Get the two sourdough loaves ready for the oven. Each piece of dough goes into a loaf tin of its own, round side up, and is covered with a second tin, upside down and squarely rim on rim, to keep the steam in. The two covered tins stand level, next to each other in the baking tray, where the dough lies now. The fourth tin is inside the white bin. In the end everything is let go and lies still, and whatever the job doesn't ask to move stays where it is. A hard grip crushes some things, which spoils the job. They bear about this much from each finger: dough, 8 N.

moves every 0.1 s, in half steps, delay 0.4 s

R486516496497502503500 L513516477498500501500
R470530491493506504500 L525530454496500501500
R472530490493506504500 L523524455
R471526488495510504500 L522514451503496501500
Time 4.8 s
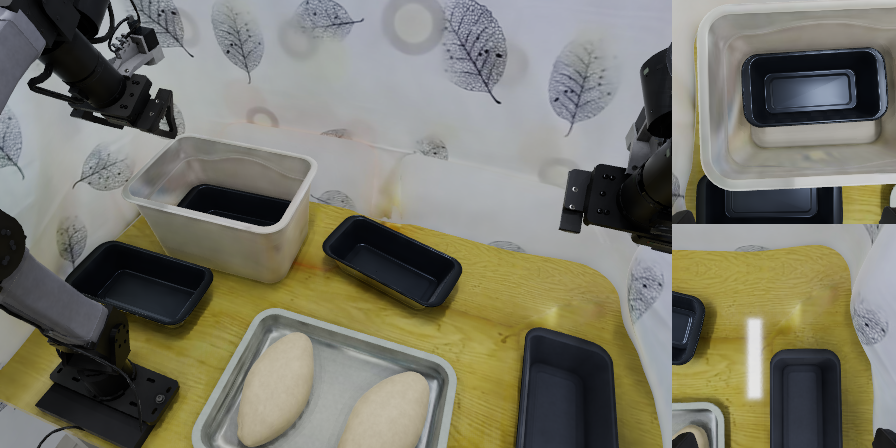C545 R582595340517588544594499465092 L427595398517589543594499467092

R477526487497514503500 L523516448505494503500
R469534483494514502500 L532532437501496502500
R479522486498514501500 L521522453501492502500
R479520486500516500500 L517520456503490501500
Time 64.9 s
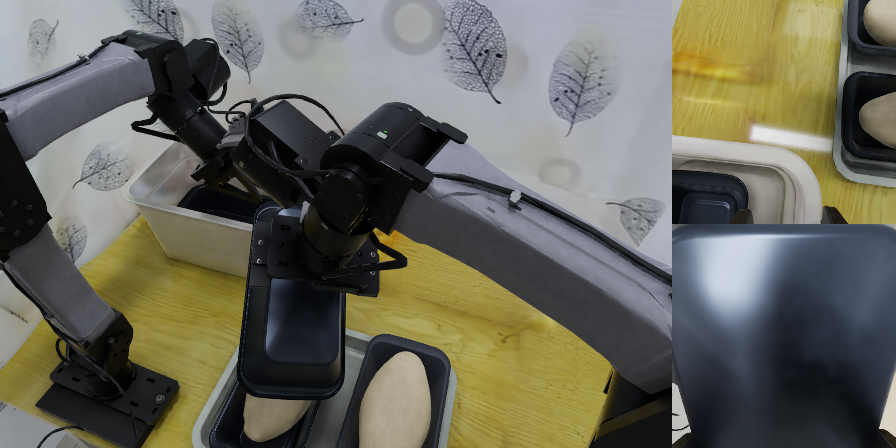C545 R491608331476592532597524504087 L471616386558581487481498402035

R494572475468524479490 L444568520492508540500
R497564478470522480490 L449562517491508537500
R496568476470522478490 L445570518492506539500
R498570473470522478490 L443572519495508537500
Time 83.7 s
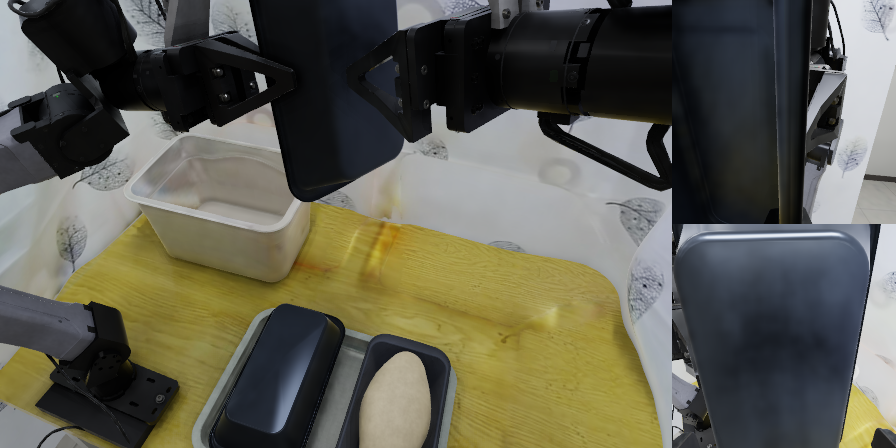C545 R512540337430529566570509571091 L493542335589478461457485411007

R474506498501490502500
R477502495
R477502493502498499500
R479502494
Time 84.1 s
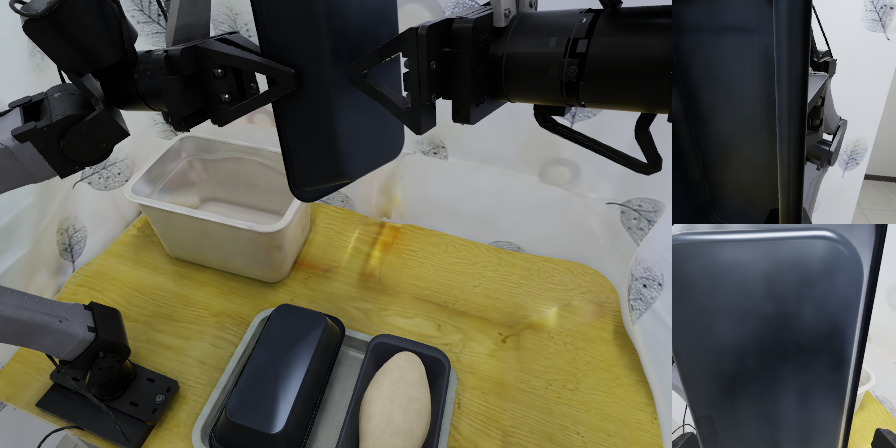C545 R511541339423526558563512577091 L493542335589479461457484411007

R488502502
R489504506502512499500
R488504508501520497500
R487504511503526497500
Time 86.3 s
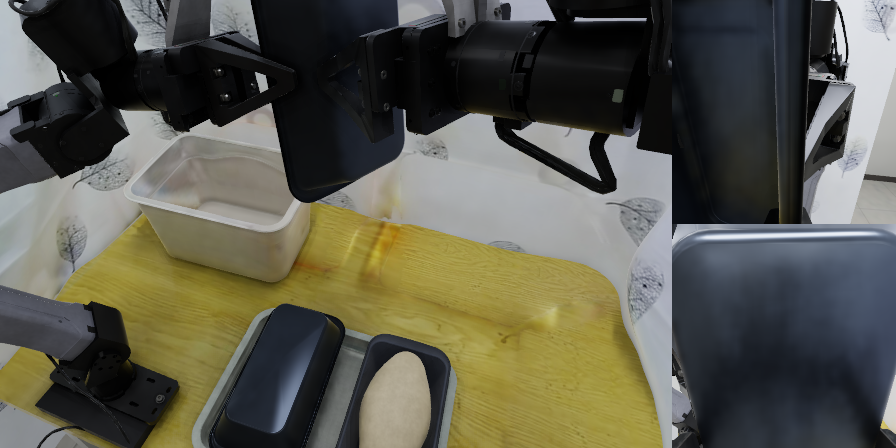C545 R507541339432526568572508569091 L493542335589479461457484411007

hold
hold
hold
hold
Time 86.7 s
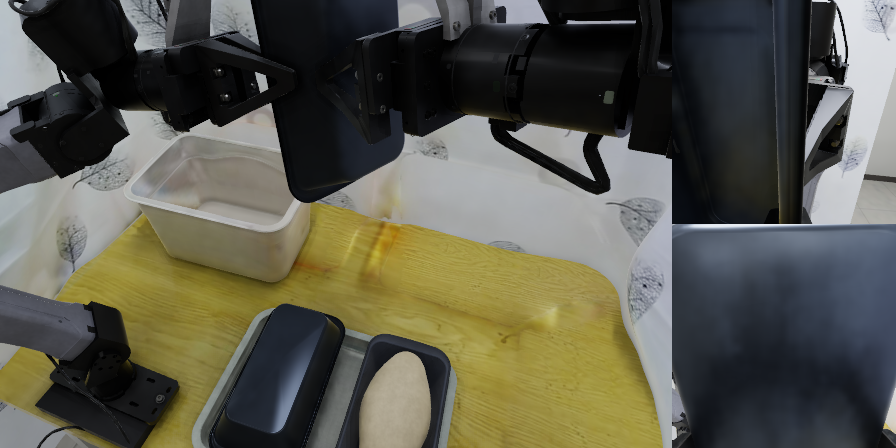C545 R507542340432527568572508569091 L493542335589479461457484411007

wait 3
R501498497502500499491
R501498497502500499491
R499498496502500499482
R501498496500500500491
R501498497500500500491 L500502500500502500530
R499498498500500500491 L500502500500500500530
L500502500498502501521
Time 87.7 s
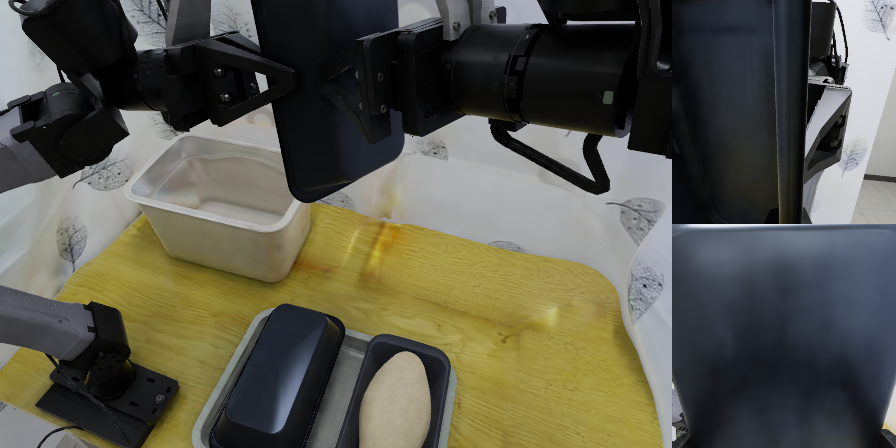C545 R507542340432527569573508568089 L493542335589479461457484411007

R503494501 L502504499
R503492503 L502504499
R503492503 L502506499
R503492503 L489510506
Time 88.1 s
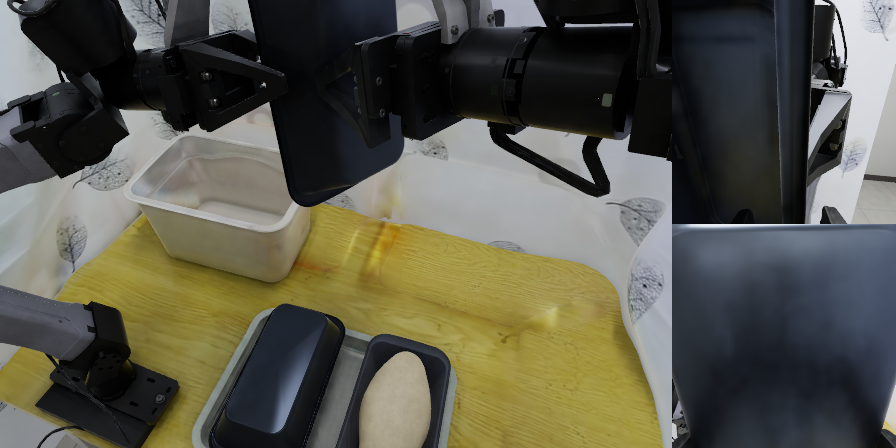C545 R506543339432528568572508569089 L493541335589478460457485411035

R503492503 L477514512
R514494491501502502490 L458520520
R526496477496504501490 L444524520
R531520471484512497490 L440522522497500503500
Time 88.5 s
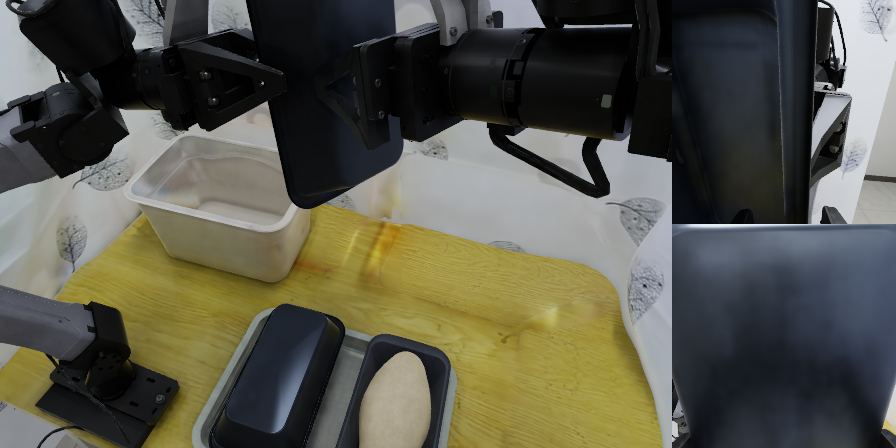C545 R506543339432528568572508569089 L493541335589478460456485411035

R536542467471520495490 L442520523495498504500
R537564465462526493490 L461520536492490507500
R539578466458530493490 L479522547487484511500
R538556475467526496490 L492520534487488511500
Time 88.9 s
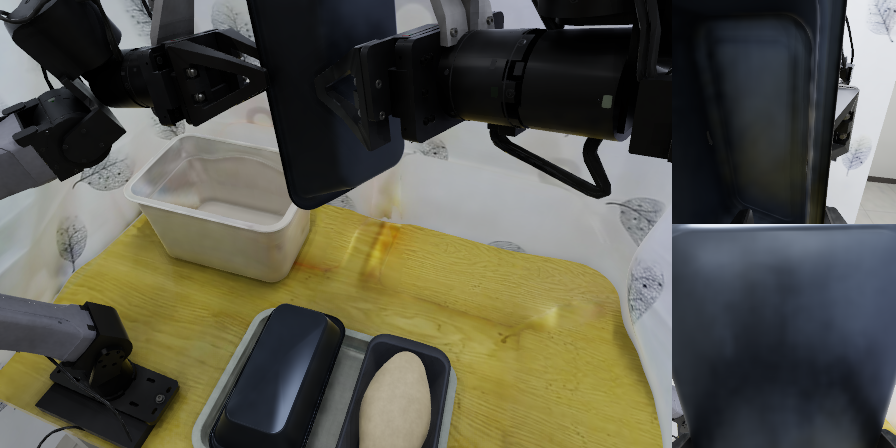C545 R507544338433531568573508568089 L486543341590478464460485410035

R537566477467526496490 L502522544485484511500
R535578478467528494490 L506524557481478513500
R529574478468524493490 L508524558479478513500
R529578478468526492490 L510520568481474513500
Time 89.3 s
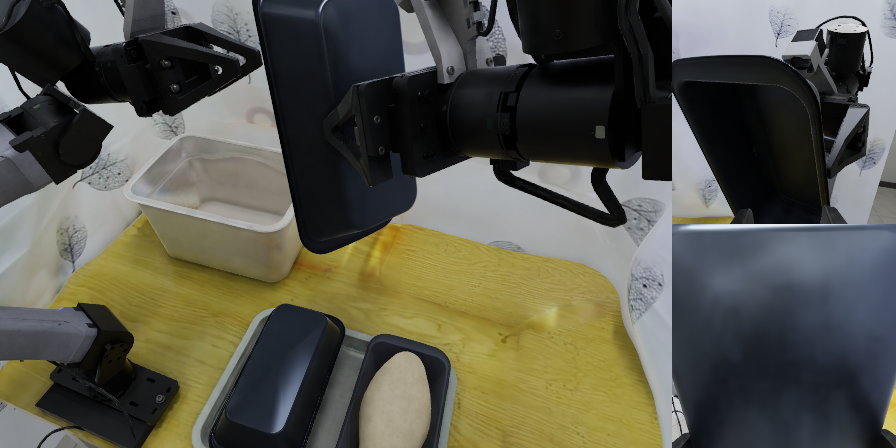C545 R510554333441545567580516559089 L481543347593478471468484407035

R531580479466528492490 L509516573481470513500
R529578480468526492490 L508514569484470509500
R531582477467526490490 L510522577481468513500
R532584475465528490490 L510526583481468513500
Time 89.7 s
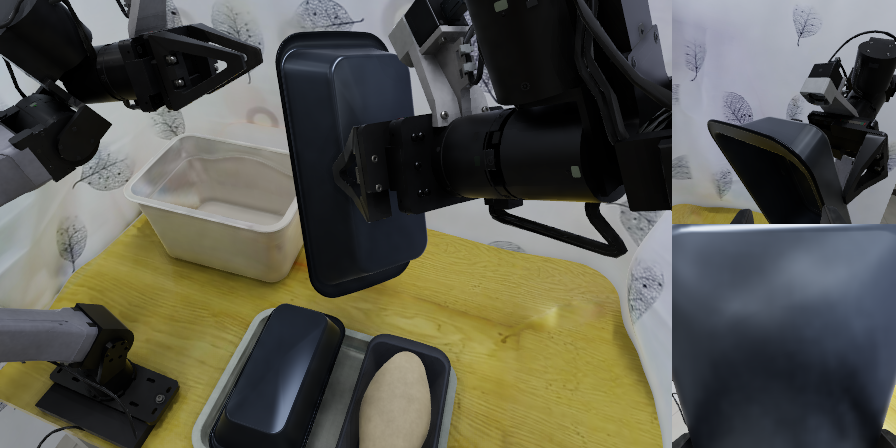C545 R512564331450557565585521548089 L481545352596480479475478406035

R530576476469526489490 L508522575483470512500
R531580473467528488490 L507522573483470512500
R531584471464528486490 L506522570485470511500
R530578476468526487490 L503520562487474511500
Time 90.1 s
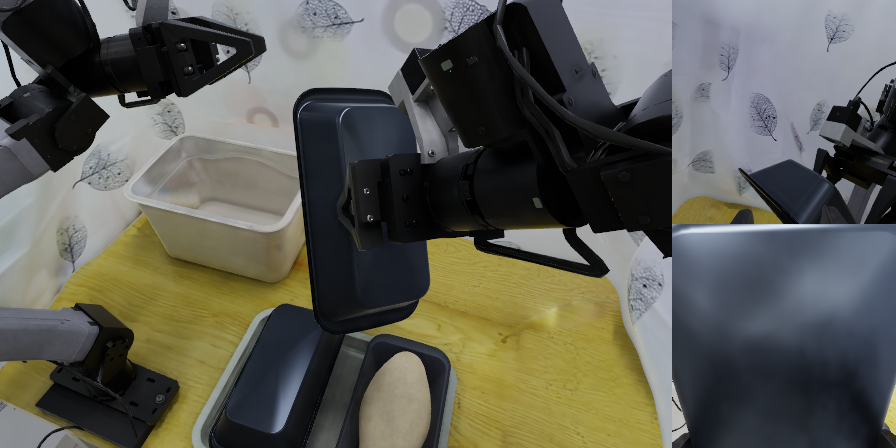C545 R513576329459569559590524535089 L482545361598482492487472405035

R531588473465526484490 L499518555489476510500
R528594470461526483490 L499514549490478509500
R526582470465522484490 L498514540492482509500
R525588467461524483490 L499514530494486506500
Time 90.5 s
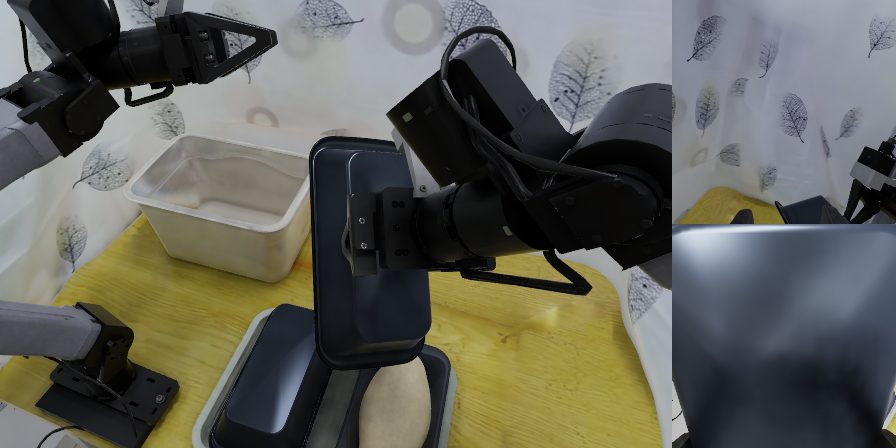C545 R515587326467578552594526521089 L484548371599486504499465406035

R524596465456526483490 L497516522494490506500
R522590465459522484490 L497512518496492506500
R524596463456524483490 L497512516496492506500
R527596460456524481490 L498510513497492505500
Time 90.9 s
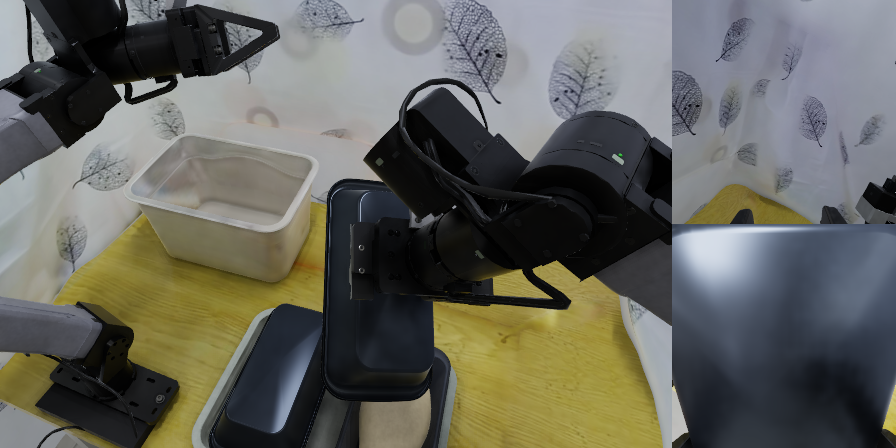C545 R517596323475586545597524508089 L484548375599488511506463407035

R527586462458524482490 L497508511497494503500
R527590462456526481490 L497506509499496503500
R529594459454528481490 L498504507
R527582462458524482490 L499502504
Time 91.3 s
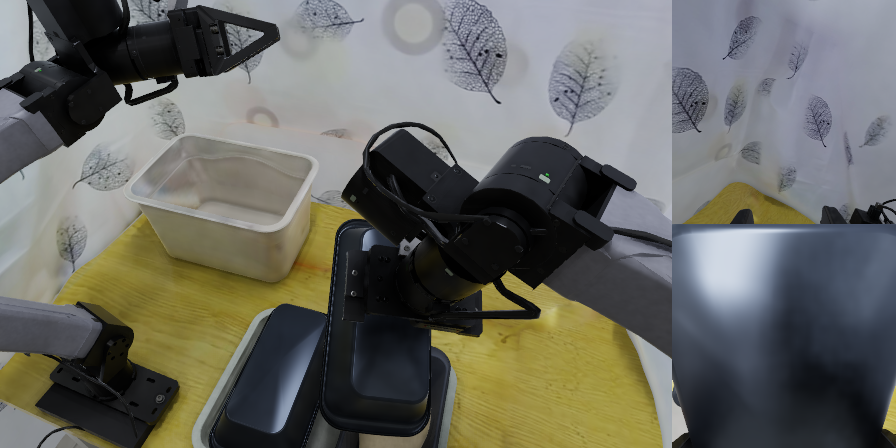C545 R517609320482593533598520495089 L484549376599490513508462408035

R526578464461522483490
R520568466464520486490
R523566467466520486490
R521558468468518485490
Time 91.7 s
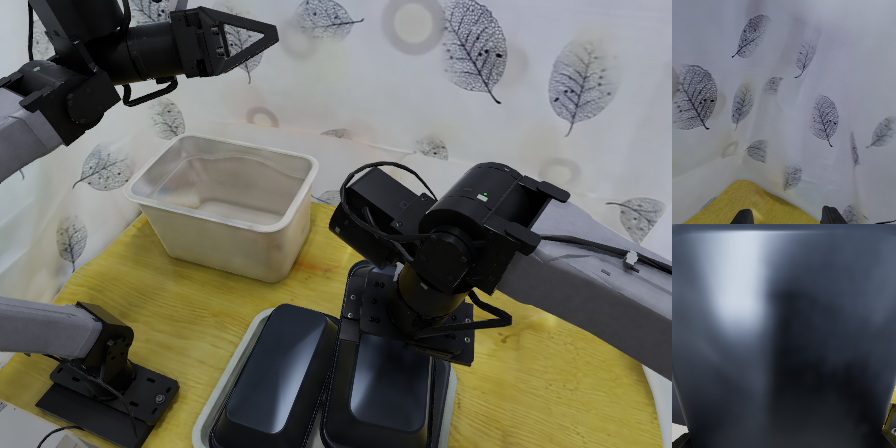C545 R519621317491598518598512482089 L484550377598491515510461408035

R520550470475514487490
R520542472480510490490
R523538474482508489490
R524532476484506488490
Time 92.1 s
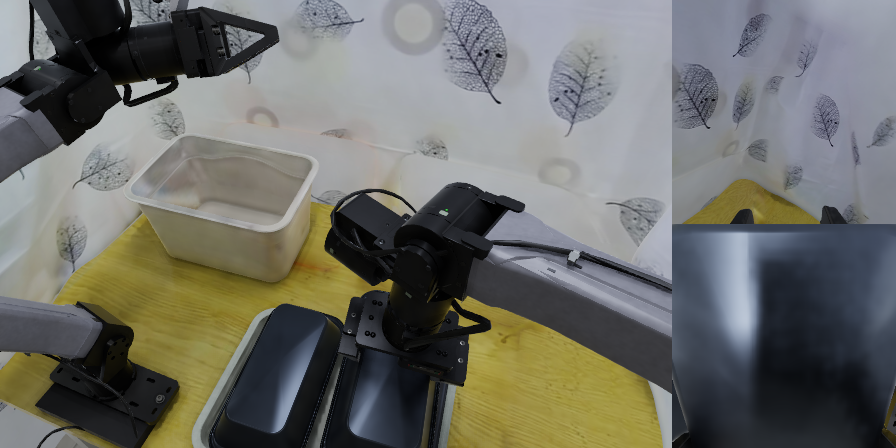C545 R519629315495600508596507474089 L484550378598491515510461408035

R524530476484506488490
R525532475484506488490
R525532475484506488490
R525526475484506488490
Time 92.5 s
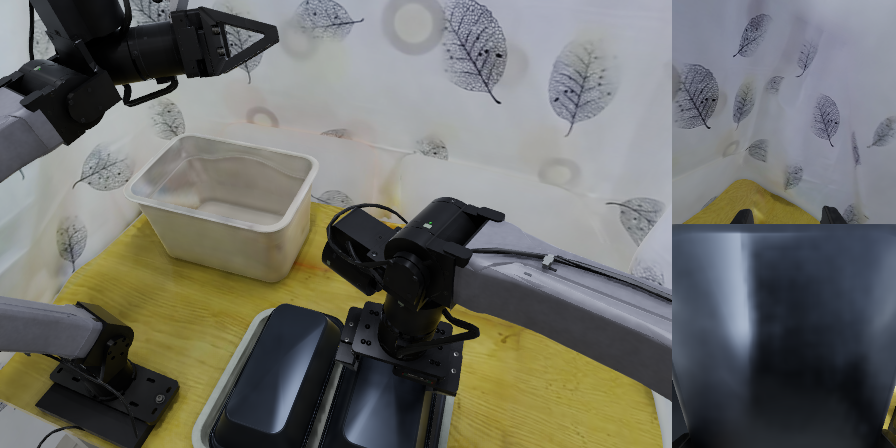C545 R519633315495600506596507472089 L484550378598491515510461408035

R525518475484506488490
R525514475484506488490
R527514472484506488490
R527514472483504487490
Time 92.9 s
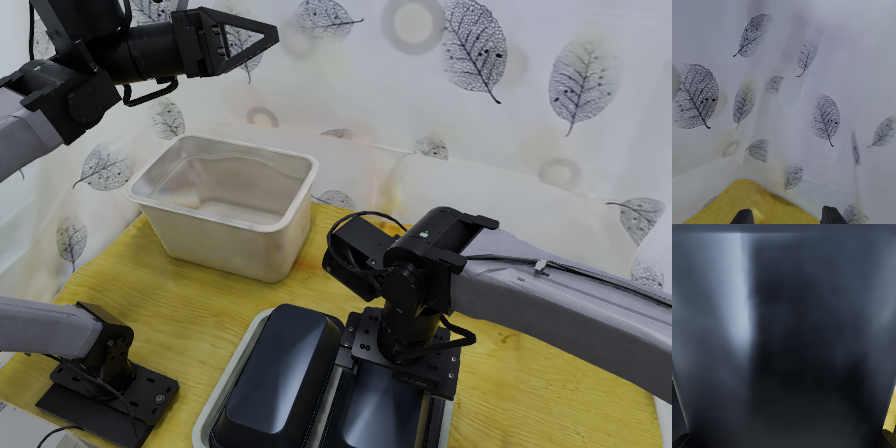C545 R519636315494600506595507471089 L484550378598491515510461408035

R527514472483504487490
R525514475486504488490
R525512475486502488490
R522506478488502489490
R516502484491500492490
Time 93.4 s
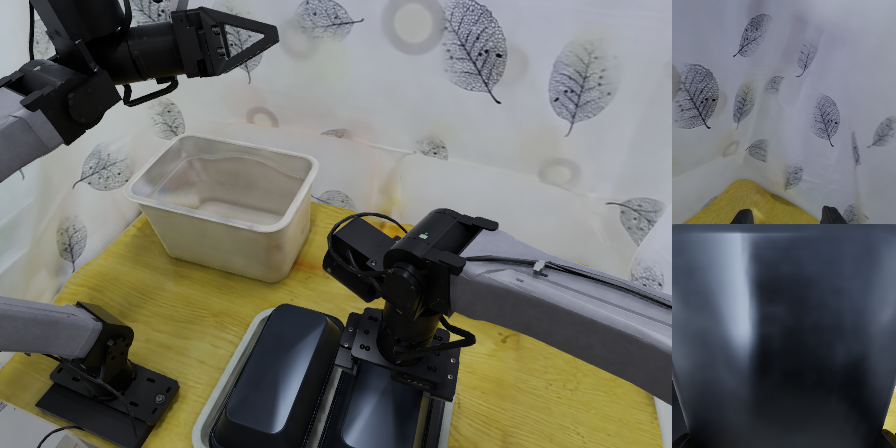C545 R519637315494600505595507470089 L484550378598491515510461408035

R510500491496500495490
R505498496
hold
hold
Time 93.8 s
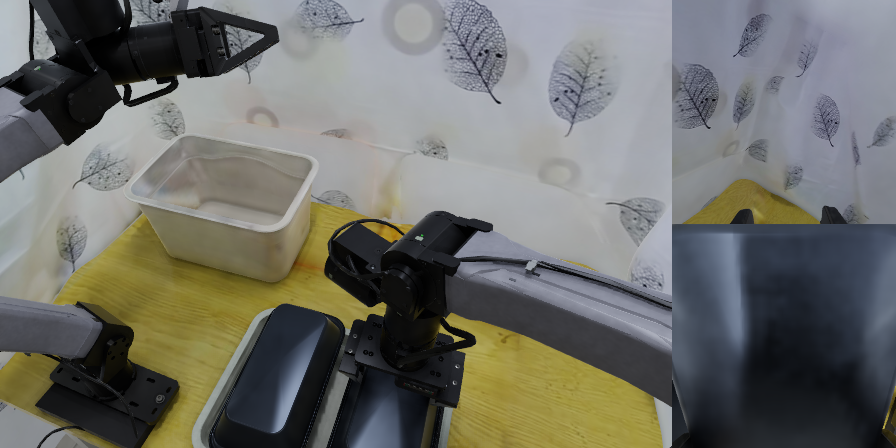C545 R521638312498600500595501469089 L484550378598491515510461408035

hold
hold
R499510503
R499522504
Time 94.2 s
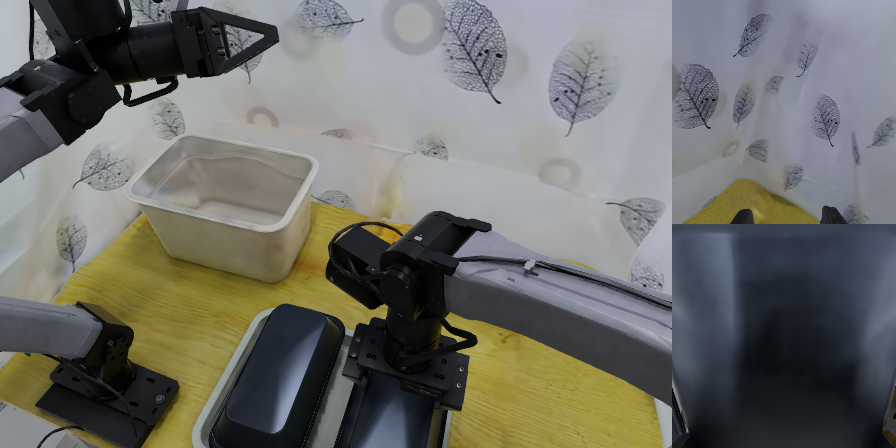C545 R522638312500600499595500468089 L484550378598491515510461408035

R499534504
R495538510
R488530516506500504490
R487524517506500506490
R487520517506500506490
R488520514506500504490
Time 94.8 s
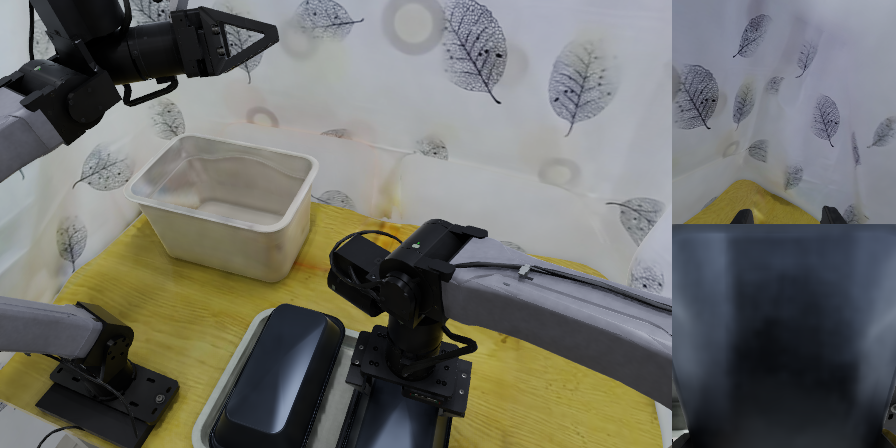C545 R524642310502600496595497469089 L484550378598491515510461408035

R488514514506500504490
R488510514506498504490
R490508514506498504514
R491508511504498505500
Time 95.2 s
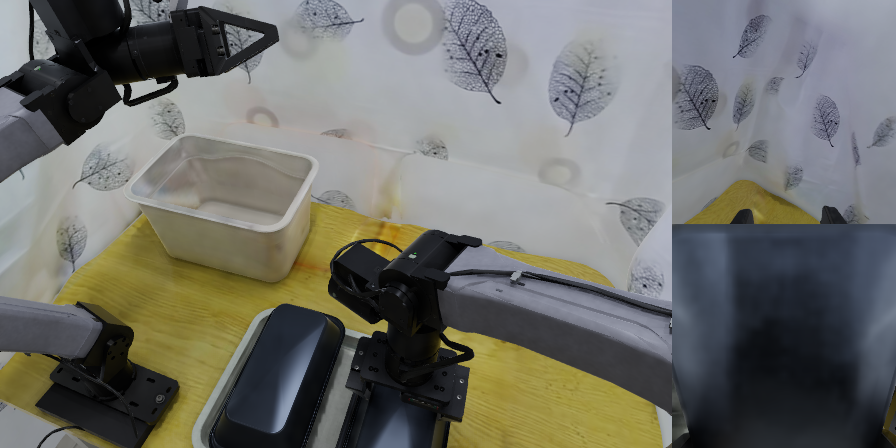C545 R523645311502600497595497468089 L484550378598491515510461408035

R493508511
R493506511
R492506509
R494504506
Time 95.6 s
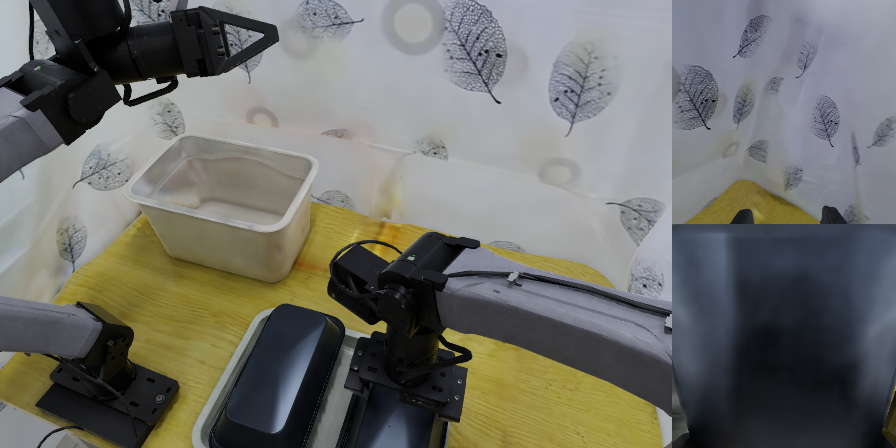C545 R523645311501600497595498468091 L484550378598491515510461408035

R493504504
R495502504
R497494503503500503500
R498488501506500504500
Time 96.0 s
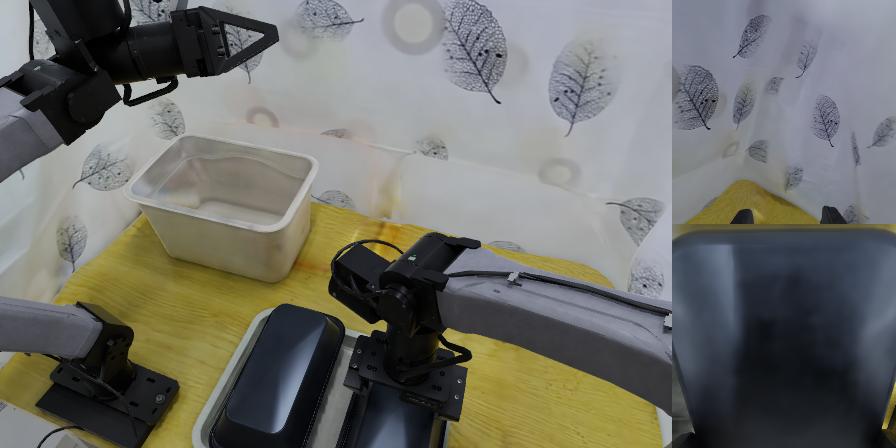C545 R523646312500600498595499468091 L484550378598491515510461408035

R500480500506500506500
R500474500509500510500
R498458501513500515500
R500444500519500519500
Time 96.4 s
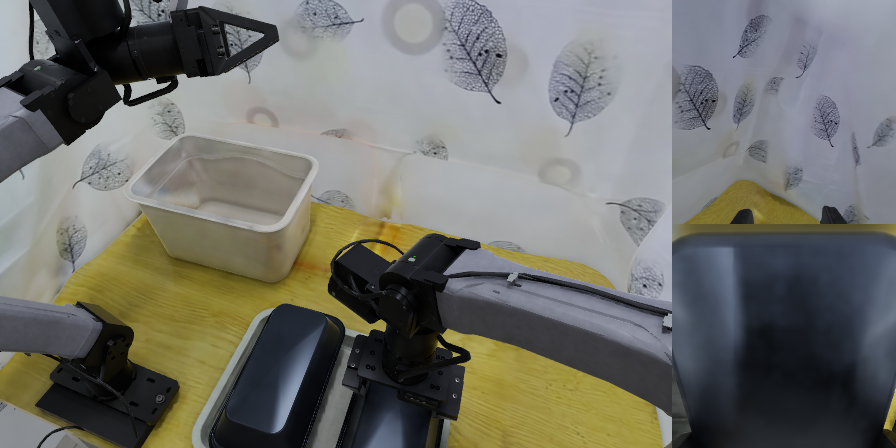C545 R522646312499600499595501468091 L484550378598491515510461408035

R518432522520500517500
R535424543523502512500
R553420567522502503500
R563412578525498500500
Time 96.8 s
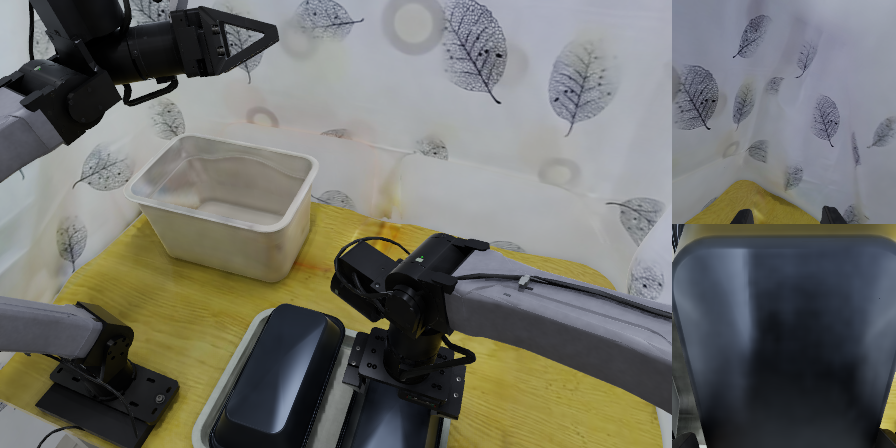C545 R521643313494600504595507469091 L484550378598491515510461408035

R562416568524496496500
R558428550521494493500
R539448523515492493500
R523460507509492495500
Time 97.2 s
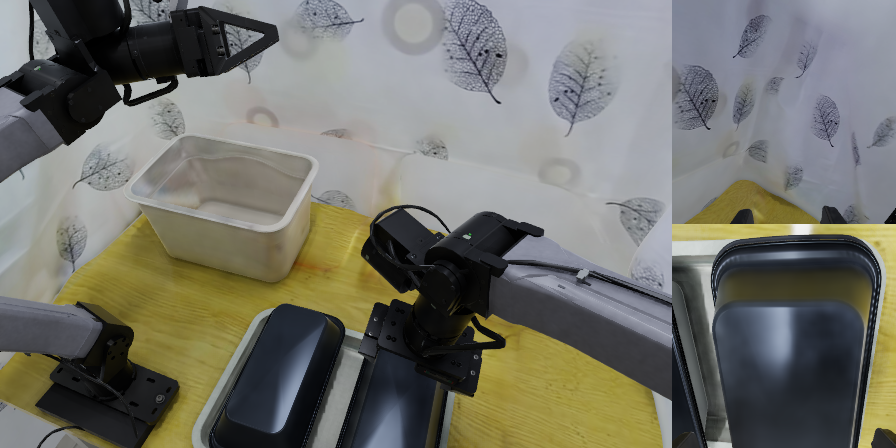C545 R527634323488598513593516466091 L484550378598491515510461408035

R516470497507496496500
R513470496507498496500
R512470498508500498500
R512470498508500498500
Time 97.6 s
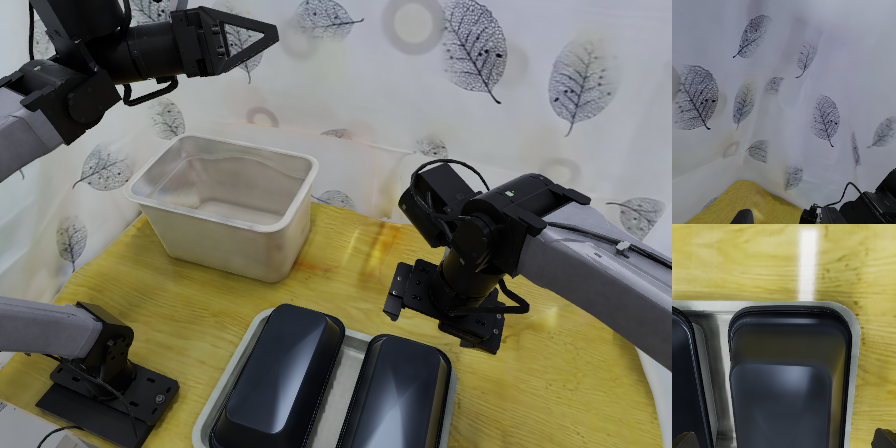C545 R532629330489598519593517468091 L484550378598491515510461408035

R510472499508500498500
R508480498
R504492499
hold
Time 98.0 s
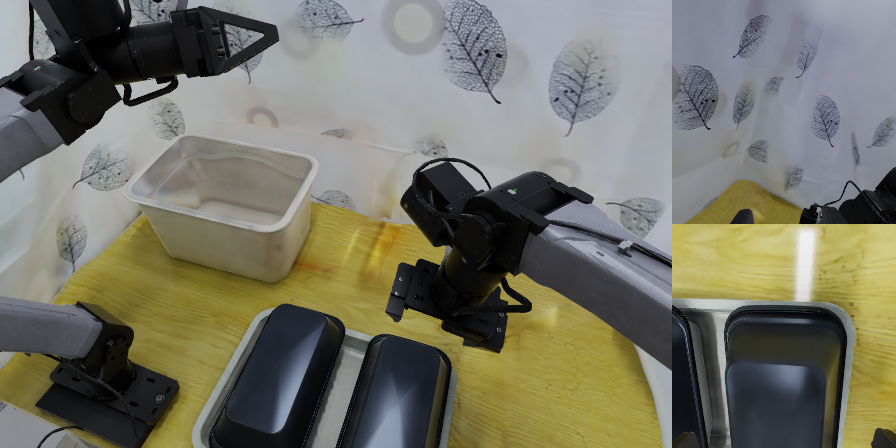C545 R533628329489598519594516470091 L484550378598491515510461408035

hold
hold
hold
hold
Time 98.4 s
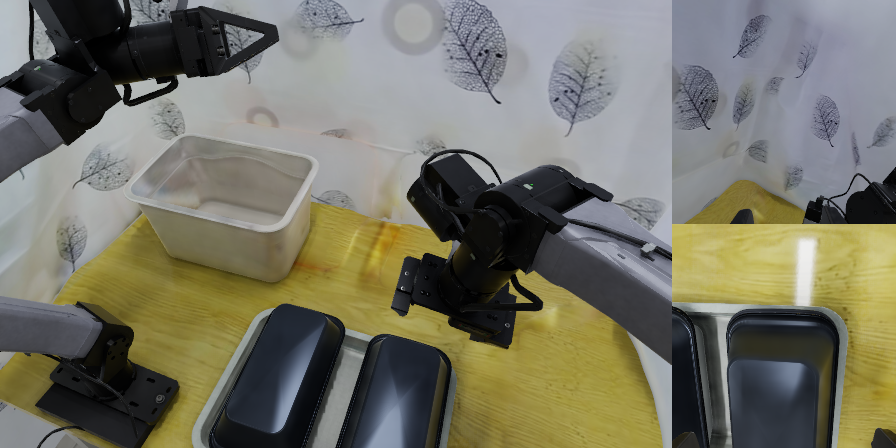C545 R534625329490597522594516470091 L484550378598491515510461408035

hold
hold
hold
hold
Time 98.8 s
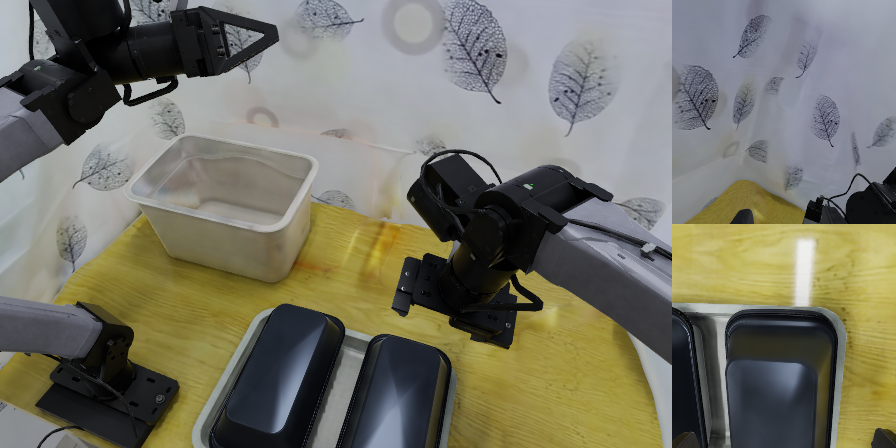C545 R534625329490597522594516470091 L484550378598491515510461408035

hold
hold
hold
hold
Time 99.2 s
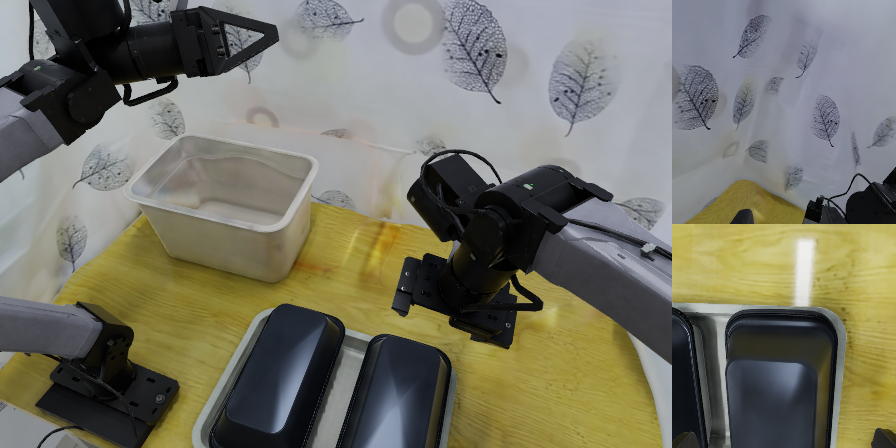C545 R534625329490597522594516470091 L484550378598491515510461408035

hold
hold
hold
hold
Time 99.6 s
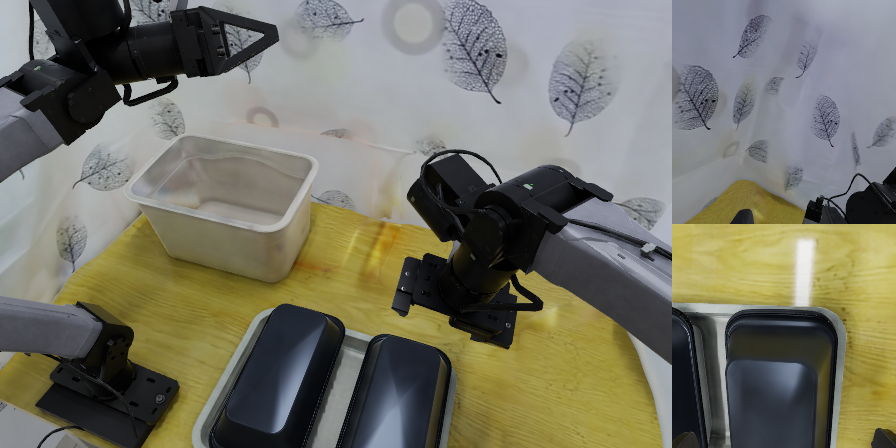C545 R534625329490597522594516470091 L484550378598491515510461408035

done
